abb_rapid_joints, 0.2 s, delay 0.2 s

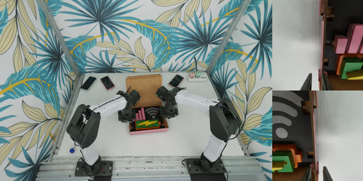R joints 34 102 74 -61 1 30, 270 -126 75, -1 0 -100, 7 -100 0, 18. L joints -36 100 71 -61 0 -41, 249 122 74, -1 0 -100, 9 -100 -1, 17. Camera -128 65 859, 62 0 -78, -2 -100 -2
T_ROB_R: MoveAbsJ [34.1,102.4,74.4,-61.3,1.0,29.9], vmax, fine, tool0;
T_ROB_R: g_MoveTo 17.9;
T_ROB_L: MoveAbsJ [-36.4,99.9,71.0,-60.9,-0.2,-41.4], vmax, fine, tool0;
T_ROB_L: g_MoveTo 17.1;

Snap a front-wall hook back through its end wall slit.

T_ROB_R: MoveAbsJ [34.5,102.6,69.7,-56.0,0.6,29.4], vmax, fine, tool0;
T_ROB_R: g_MoveTo 16.9;
T_ROB_L: MoveAbsJ [-37.7,100.0,66.3,-55.0,-0.4,-42.4], vmax, fine, tool0;
T_ROB_L: g_MoveTo 16.2;
